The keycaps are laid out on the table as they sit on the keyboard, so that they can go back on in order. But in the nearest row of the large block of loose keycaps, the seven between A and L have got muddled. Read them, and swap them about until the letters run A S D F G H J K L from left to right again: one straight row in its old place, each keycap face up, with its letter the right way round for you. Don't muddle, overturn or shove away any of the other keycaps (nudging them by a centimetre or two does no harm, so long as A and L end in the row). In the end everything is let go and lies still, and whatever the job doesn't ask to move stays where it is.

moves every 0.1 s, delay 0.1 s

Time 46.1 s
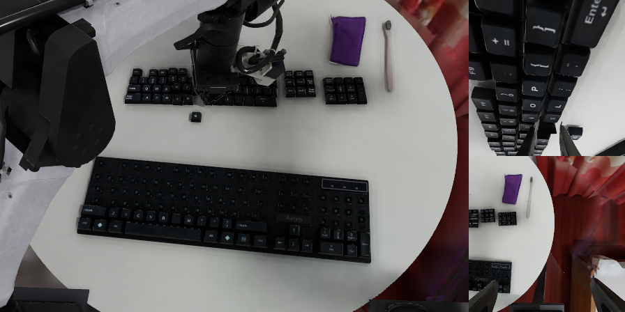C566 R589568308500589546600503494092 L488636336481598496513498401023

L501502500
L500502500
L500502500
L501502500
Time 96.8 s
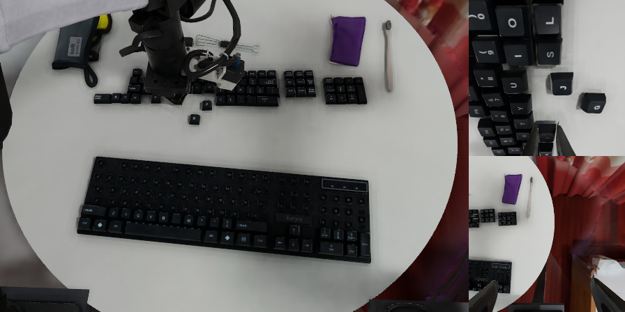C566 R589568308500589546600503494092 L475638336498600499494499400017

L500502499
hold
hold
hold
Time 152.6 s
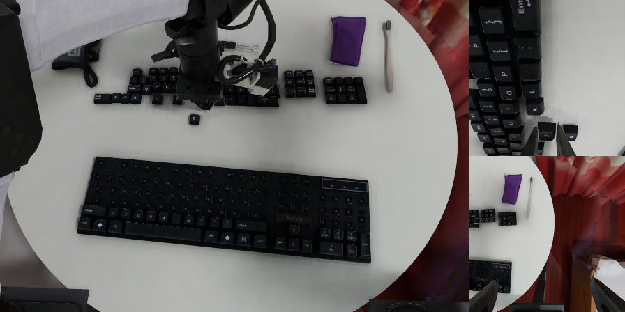C566 R589568308500589546600503494092 L488634332500600501494501400017

L504466504506500495500
L504472510503500498500
L505474516501500500500
L506486517501500499500
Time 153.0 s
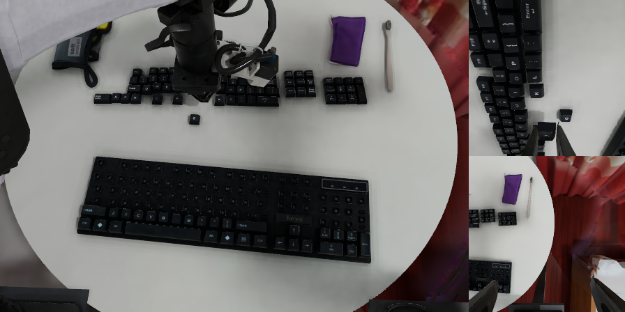C566 R589568308500589546600503494092 L488627333500600502494502400017

L502508510499500501500
L498512501497501502500
L499509501498501502500
L500505501
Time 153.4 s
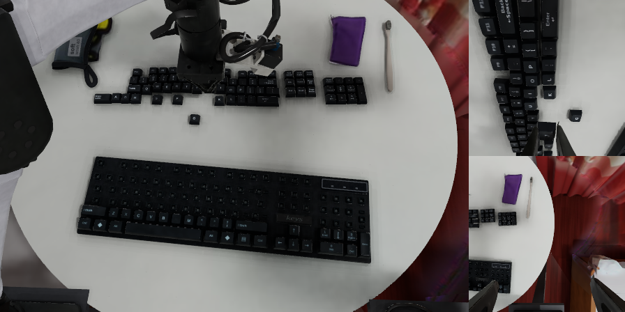C566 R589568308500589546600503494092 L489628336500600501494501400017

L500503502
L499504501499500501500
L499507500
L499507501
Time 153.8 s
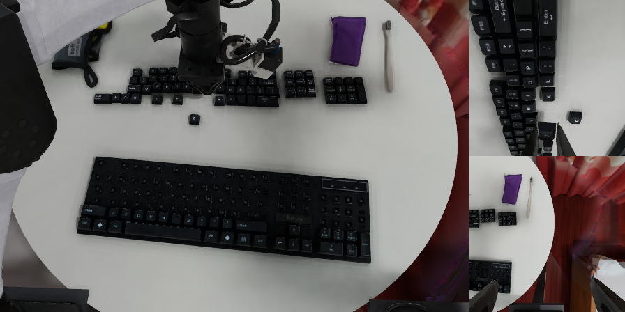C566 R589568308500589546600503494092 L489630336499600500494500400017

L499506500
L499506501
L499507500499500501500
L498508499
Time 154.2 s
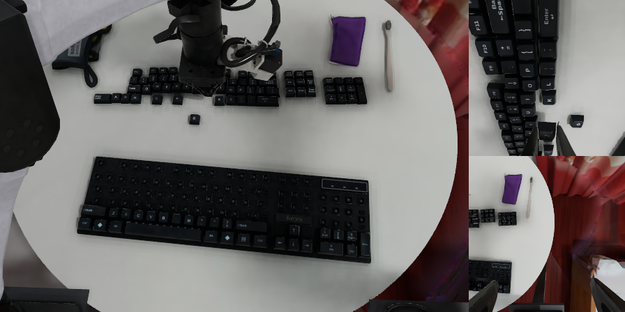C566 R589568308500589546600503494092 L489631336499600500494500400017

L498508499
L498506499
L498504500
L498505499
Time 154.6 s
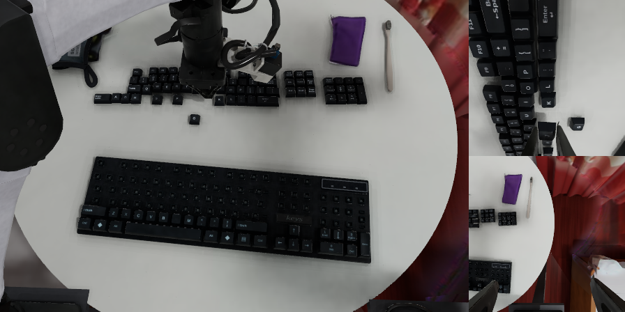C566 R589568308500589546600503494092 L489632336498600499494499400017

L498505499
L498505499
L498503500
L499502501
hold
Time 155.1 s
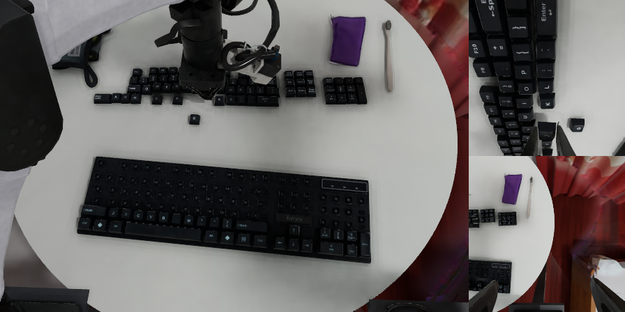C566 R589568308500589546600503494092 L489633335498600499494499400017

hold
hold
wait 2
L500503500
L499507499
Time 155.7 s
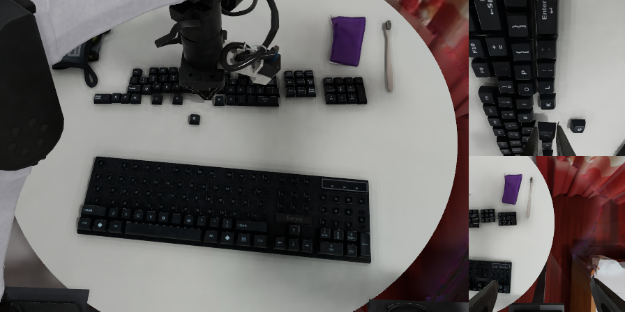C566 R589568308500589546600503494092 L488633336498600499494499400017

L499507498
L499504498
hold
hold
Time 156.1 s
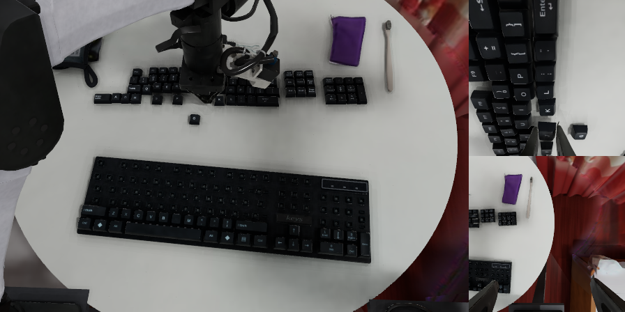C566 R589568308500589546600503494092 L488635335498600499494498400017

L500500500
hold
L500501500
hold
L500503500
L500504500
L500506499
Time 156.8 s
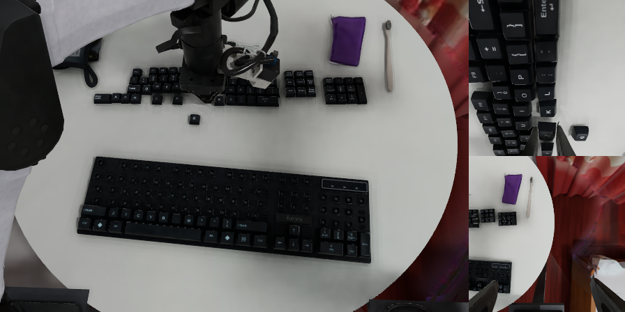C566 R589568308500589546600503494092 L488636335498600499494499400017

L499507499
L500507500
L500507500
L500505500
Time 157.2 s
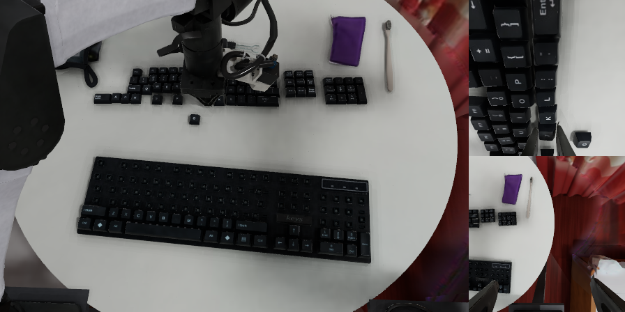C566 R589568308500589546600503494092 L488638335498600499494499400017

L499503499
L500501500
hold
L500501500500500500514
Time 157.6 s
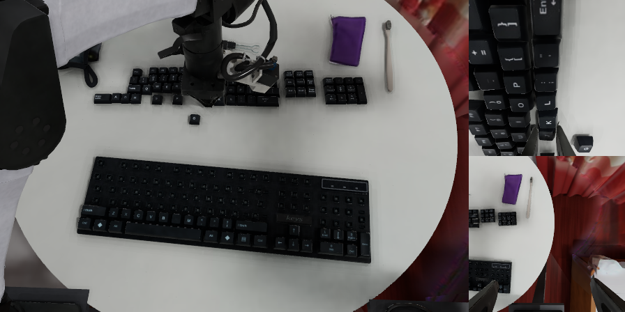C566 R589568308500589546600503494092 L488638335498600499494499400017

L500501500500500500507
hold
hold
hold
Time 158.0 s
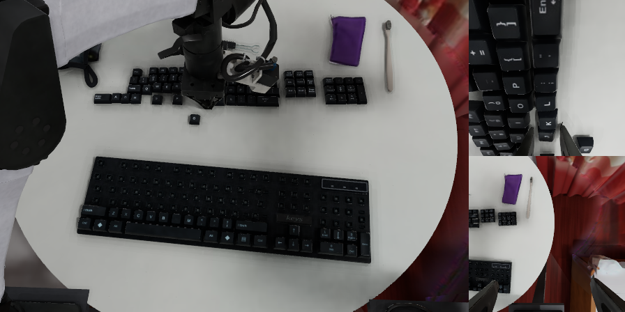C566 R589568308500589546600503494092 L488639335498600499494499400024

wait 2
L501496501501500499500
L502492503
L502487503503500498500
L503481504504501497500
L504472505506501496500
L505463506508500494500
L506451507510500493500
L506440508512500491500
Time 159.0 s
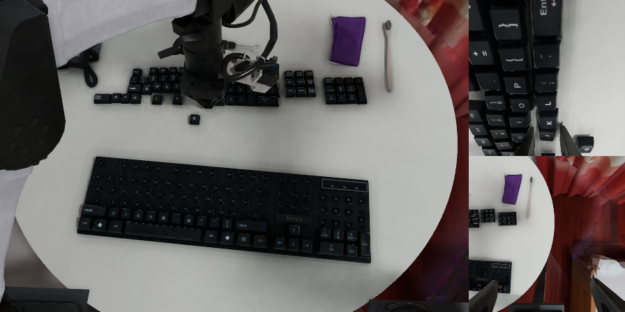C566 R589568308500589546600503494092 L489638336499600500494500400024

L506435508513500490500
L505434506513500490500
L502445500511500492500
L499455493508500494500
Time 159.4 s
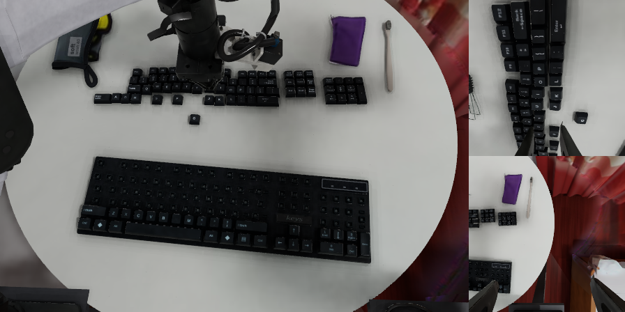C566 R589568308500589546600503494092 L490625338505599509494509401024

L495469485505500496500
L493478481503500497500
L492492479500500499500
L493502479498500501500
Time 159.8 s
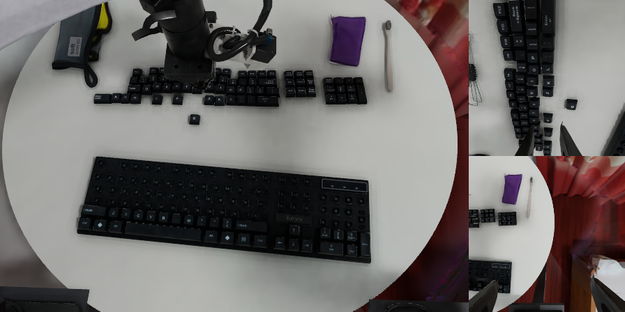C566 R589568308500589546600503494092 L487622333506599510494510401024

L497498485
L499497486500500500500
L500496487500500499500
L500497488500499500500
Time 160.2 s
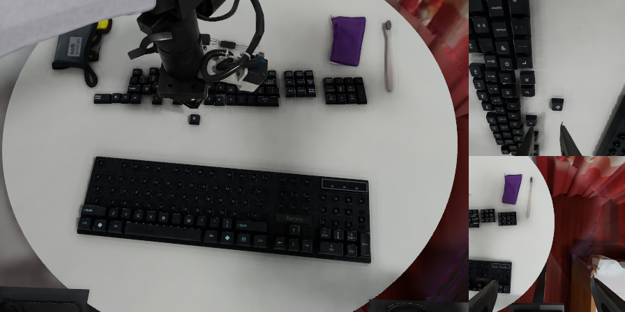C566 R589568308500589546600503494092 L483628328502600504493504400024

L503497493500499500500
L505496497501499499500
L504500498500499500500
L504500498
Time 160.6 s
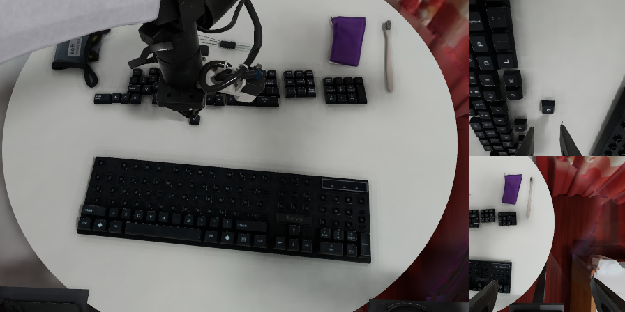C566 R589568308500589546600503494092 L482630326500600501493501400024

L504503497
L503505497499499501500
L503505497
L503505496
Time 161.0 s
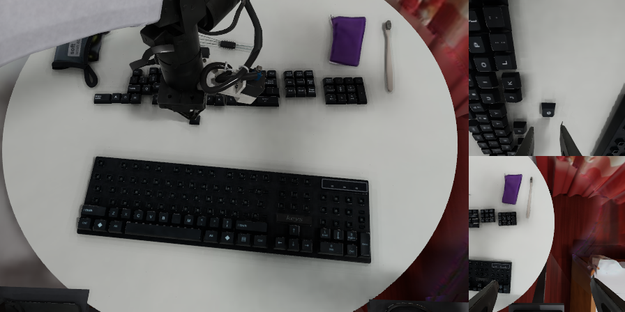C566 R589568308500589546600503494092 L482632326499600501493500400024

L503504496499499501500
L503503497
L503503497
L503502497
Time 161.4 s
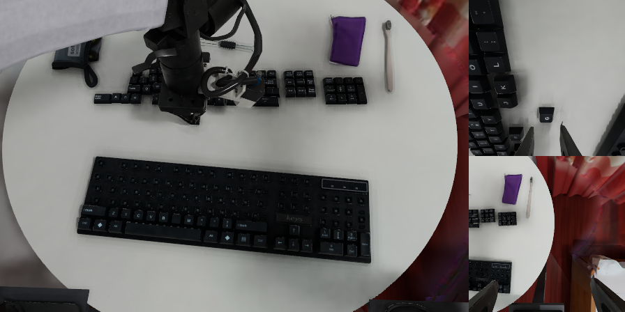C566 R589568308500589546600503494092 L482634326498600499493499400024

L504501498
L504500497
L504500498
L503499497
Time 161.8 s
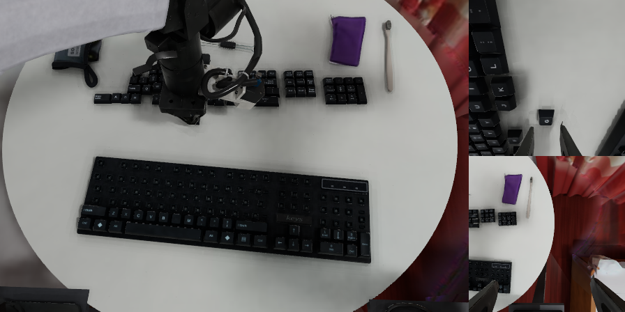C566 R589568308500589546600503494092 L482635326498600499493499400024

L503499497
L503499497
L504498498
L503498499
L502498500
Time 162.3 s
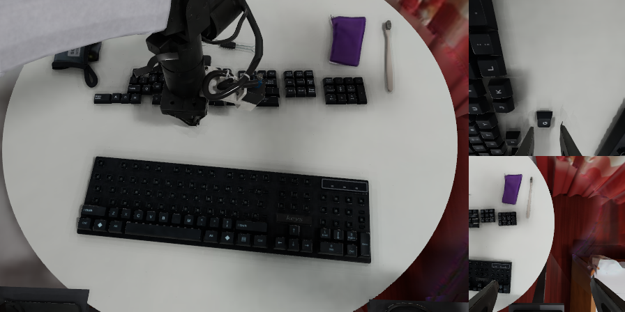C566 R589568308500589546600503494092 L482635325498600499493499400024

L501498500
L501498500
L501498501
L500498501
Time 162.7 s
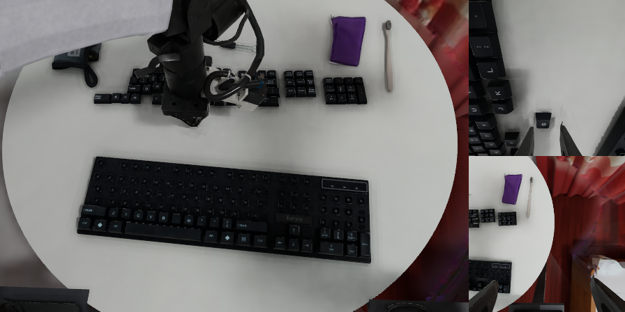C566 R589568308500589546600503494092 L483635325498600499494499400024

L500498501
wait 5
L500501501
L500503501
L500504501
L499504499
L498504498
L498505498
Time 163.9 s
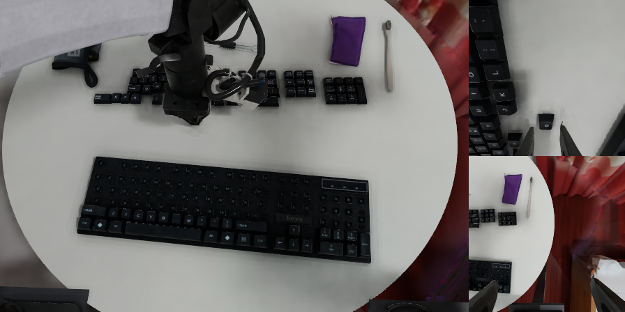C566 R589568308500589546600503494092 L483635325498600500494500400024

L498505498
L498505498
L498504498
L499503499
L499504500
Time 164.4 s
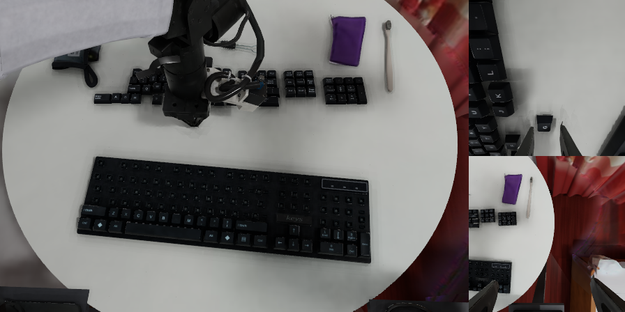C566 R589568308500589546600503494092 L483636325498600500494499400024

L500505500
L499506499
L499507499
L499505499
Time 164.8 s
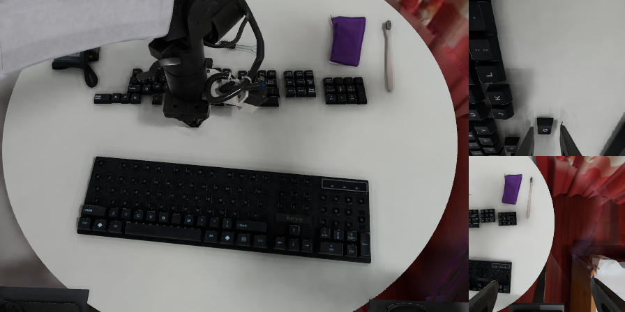C566 R589568308500589546600503494092 L483637325498600500494500400024

L499504499
L500504500
L499503500
L500503500
L500503500
L500502500
hold
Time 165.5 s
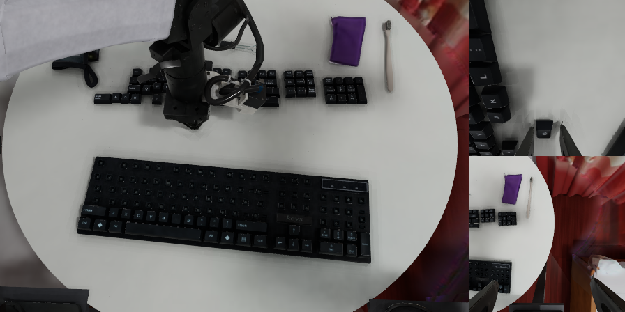C566 R589568308500589546600503494092 L483638325498600499494499400024

hold
hold
L500500501499500500495
L500500501499500500495
L501499501500500500494
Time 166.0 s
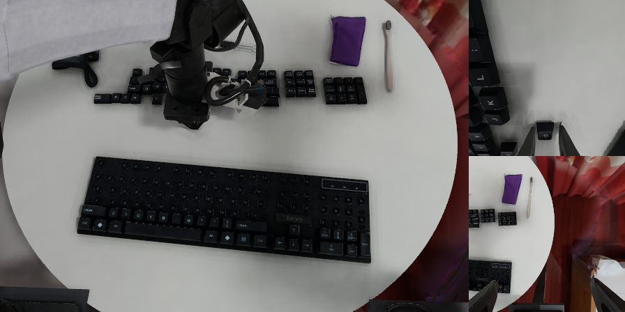C566 R589568308500589546600503494092 L483638325498600499494499400022

L502497501500500499494
L501496502501500499494
L501496502501500499494
L502496501501500499495
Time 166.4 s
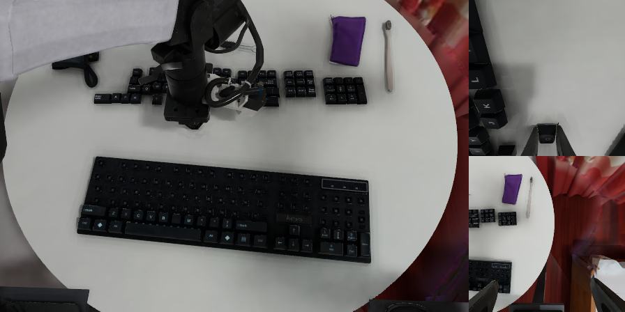C566 R589568308500589546600503494092 L483639325497600498494498400017

L502496501500500499495
L502493502501500499507
L503491503502500498500
L502488502503500498500
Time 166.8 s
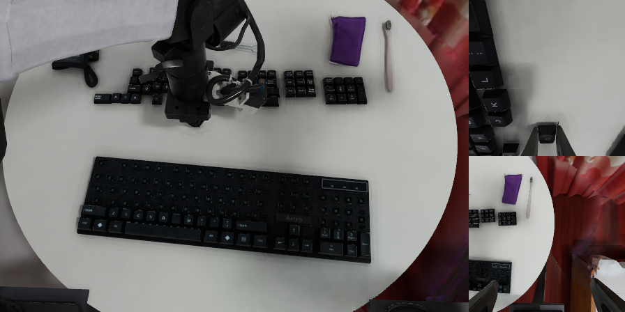C566 R589568308500589546600503494092 L483638325498600499494499400017

L502483502504500497500
L503474503505500496500
L503465504507500494500
L504458505508500493500
L504455504508500493500
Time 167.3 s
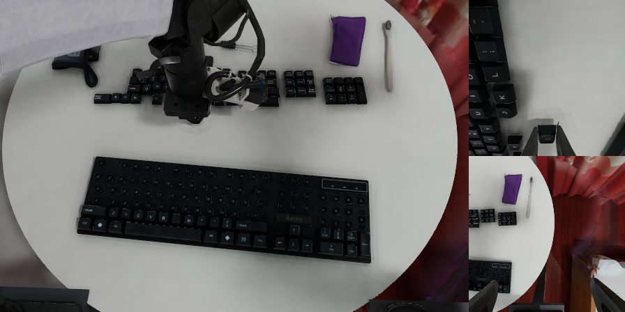C566 R589568308500589546600503494092 L484634326500600502494502400017

L503465502506500495500
L502475501504500497500
L498482506
L495483513
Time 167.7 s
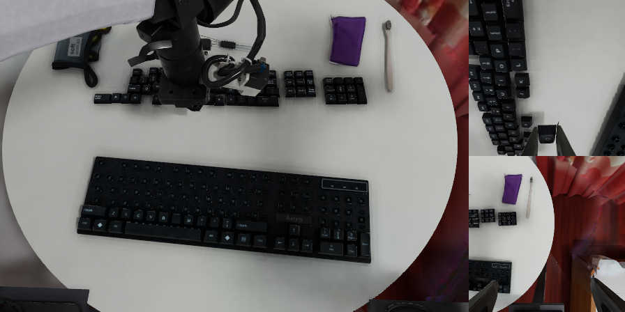C566 R589568308500589546600503494092 L484627327503600506494506400017

L493485521501501499500
L488491526500500501500
L487502525497500502500
L488511520495501503500
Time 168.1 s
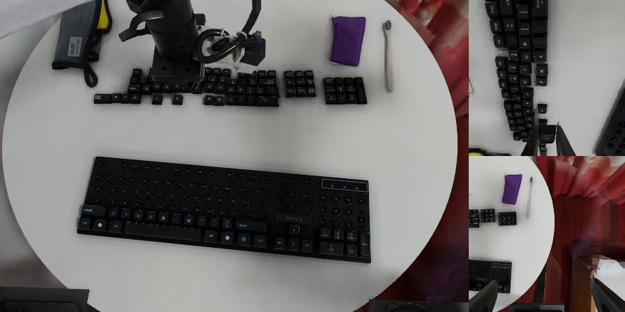C566 R589568308500589546600503494092 L483621333504600508495508400017

L492516511495502503500
L496519505496502502500
L498514500497501502500
L497514498497501502500
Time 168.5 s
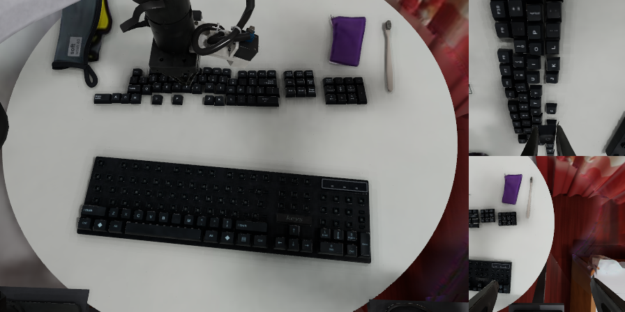C566 R589568308500589546600503494092 L480625337501600504494504400017

L497514498497500502500
L497514498497500502500
L497516498496500502500
L497516498497500502500
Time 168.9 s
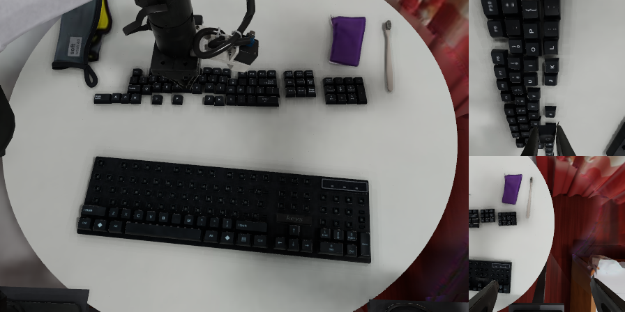C566 R589568308500589546600503494092 L480627337500600502494502400017

L497514498497500501500
L497513498
L497514498
L497516497497500501500
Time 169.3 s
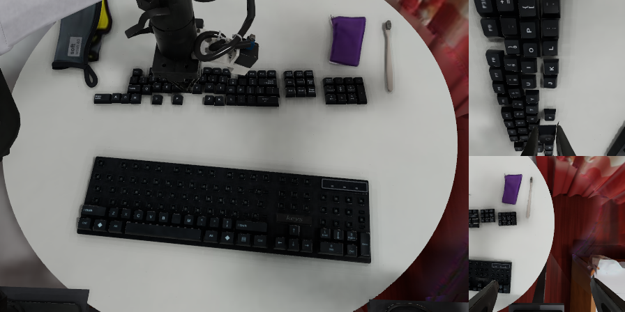C566 R589568308500589546600503494092 L480628337499600501494501400017

L496517496496500502500
L495517495496500502500
L496516496497500502500
L496513496497500501500
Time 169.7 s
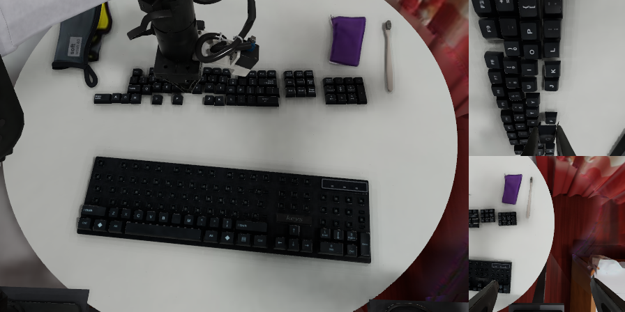C566 R589568308500589546600503494092 L480629337499600501494501400017

L496513496497500501500
L495513495497500502500
L495513495497500502500
L496511496497500501500
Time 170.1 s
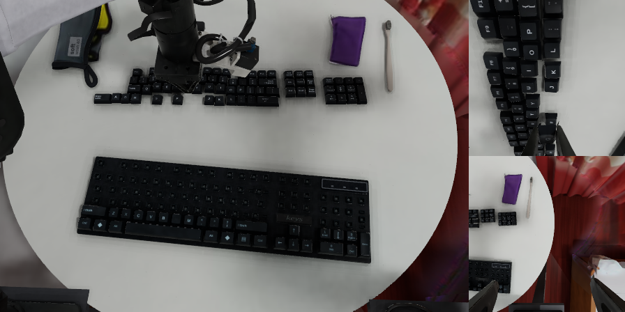C566 R589568308500589546600503494092 L480630337499600501494500400017

L497507498
L498503499
hold
hold
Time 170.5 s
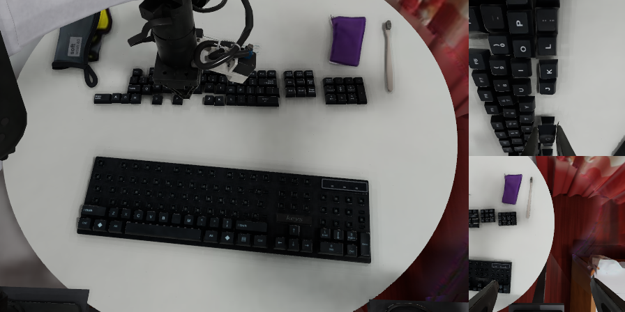C566 R589568308500589546600503494092 L479633336498600499494498400017

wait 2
L501502500
L500505500
L500506499
L499507499
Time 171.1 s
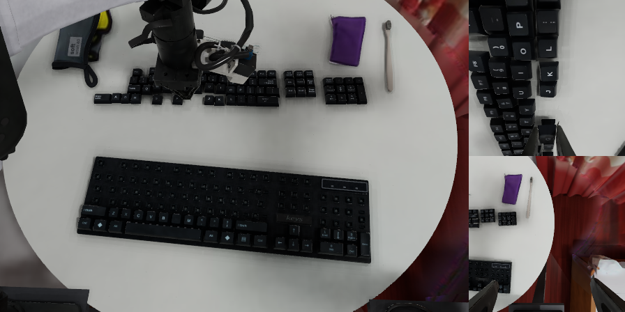C566 R589568308500589546600503494092 L479634336498600499494499400017

L500505500
L500503500
L500503500
L500503499
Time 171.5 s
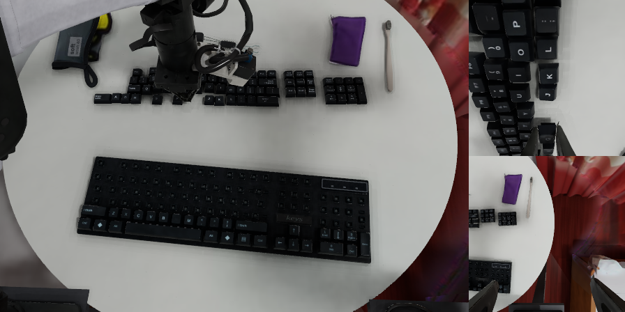C566 R589568308500589546600503494092 L479635336498600499494499400017

L499503499
L499503499
hold
hold
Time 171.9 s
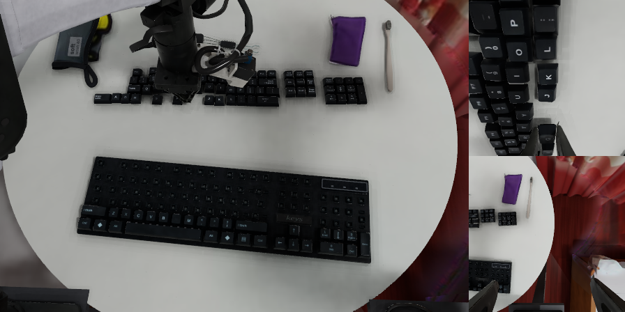C566 R589568308500589546600503494092 L479635336498600499494498400017

L500504500
L500505500
L500507500
L500507500
L500507500
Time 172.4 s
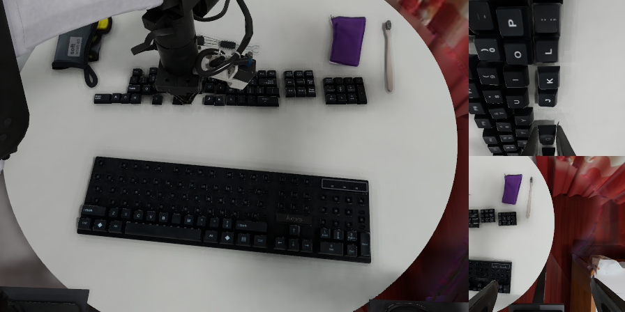C566 R589568308500589546600503494092 L479637336498600499494499400017

L500506500
L500504500
L500502499
hold
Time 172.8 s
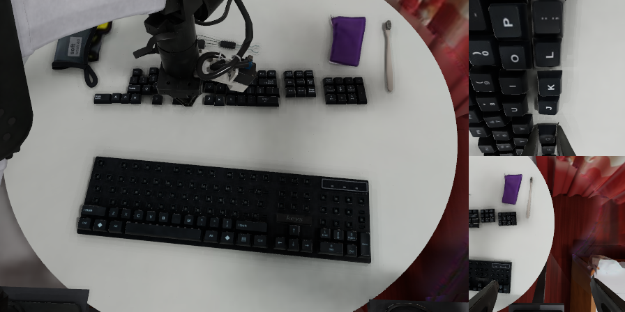C566 R589568308500589546600503494092 L479639336498600498494498400017

hold
hold
L500500500500500500514
L500500500500500500507
hold
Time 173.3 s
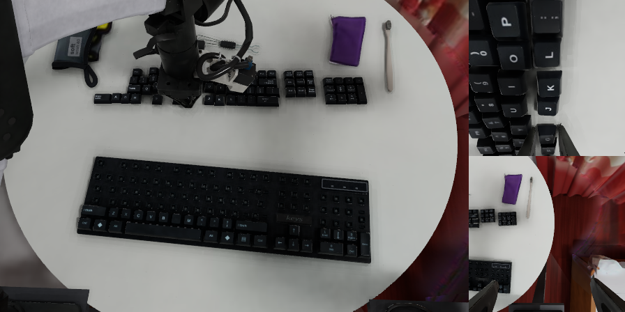C566 R589568308500589546600503494092 L479639336498600498494498400024

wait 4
L501496501501500500500
L502492503502500499500
L502487504504500498500
L503481505505500498500
L503473505506500497500
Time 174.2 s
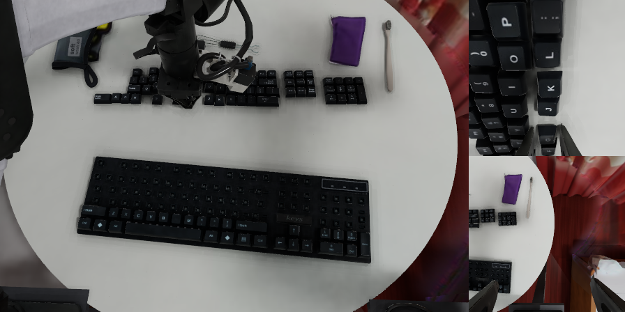C566 R589568308500589546600503494092 L479639336498600499494498400024

L504464506508500495500
L505452507511500494500
L505442508513500492500
L505440507513500492500
